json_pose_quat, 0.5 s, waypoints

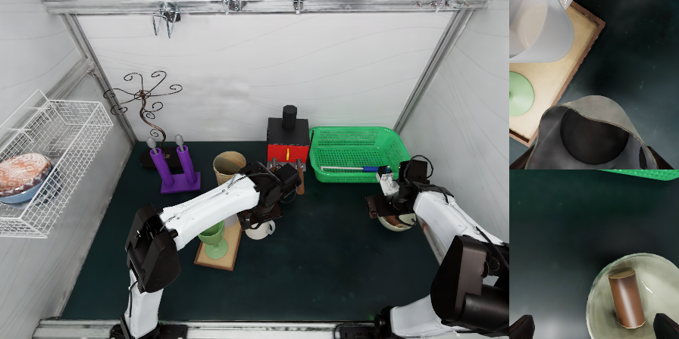R 355 -393 99, 43 -11 -89, 7 -98 16, 93. L 292 19 138, 26 10 -96, 37 -93 0, 73. Camera -78 14 792, 65 1 -76, 1 -100 -1
{"right": {"position": [0.355, -0.393, 0.099], "rotation": [0.069, 0.972, 0.053, 0.220], "gripper": 0.093}, "left": {"position": [0.292, 0.019, 0.138], "rotation": [0.024, -0.972, -0.189, -0.137], "gripper": 0.073}}

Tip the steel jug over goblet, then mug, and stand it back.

{"right": {"rotation": [0.069, 0.972, 0.053, 0.219], "gripper": 0.094}, "left": {"position": [0.257, 0.004, 0.148], "rotation": [-0.003, -0.971, 0.193, -0.142], "gripper": 0.031}}
